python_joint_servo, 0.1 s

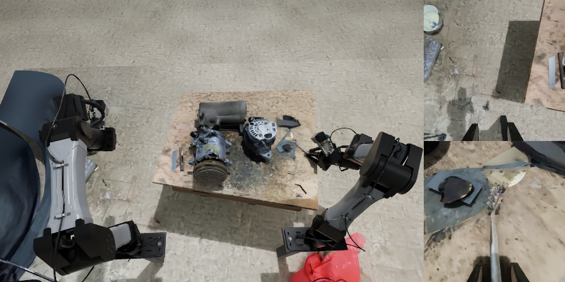R joints -34 109 47 -14 -48 -71, 334 -381 13, 55 53 -64, 69 -72 -1, 27. L joints 15 72 78 -70 7 14, 279 364 248, 45 0 -89, -1 -100 0, 26. Camera -122 48 901, 51 -2 -86, -4 -100 0
right.servo_j([-0.588, 1.901, 0.812, -0.237, -0.845, -1.234])
right.gripper.move(0.027)
left.servo_j([0.260, 1.264, 1.358, -1.214, 0.119, 0.240])
left.gripper.move(0.026)

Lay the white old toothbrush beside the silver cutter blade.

right.gripper.move(0.022)
